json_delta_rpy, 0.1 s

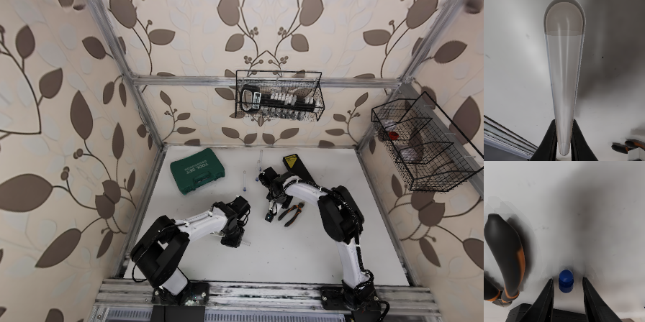R 378 -84 14, 21 -12 -97, 50 87 0, 31. L 188 104 40, -6 -21 -98, 96 -26 0, 14. Camera -98 69 918, 63 3 -78, 2 -100 -1

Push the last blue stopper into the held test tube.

{"right": {"grip": 0.35}, "left": {"grip": 0.00}}
